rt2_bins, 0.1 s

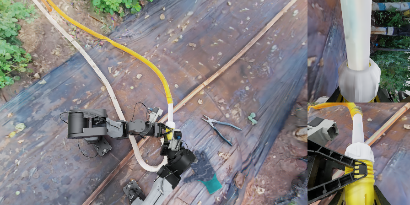R 299 -49 93, 46 68 -58, 73 -65 -19, 42. L 317 -25 96, 76 -61 -23, 15 -18 97, 42. Camera 179 -75 1002, 18 22 -96, 79 -62 0

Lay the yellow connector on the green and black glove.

0 128 128 128 128 128 128 178 128 128 128 128 128 128 165
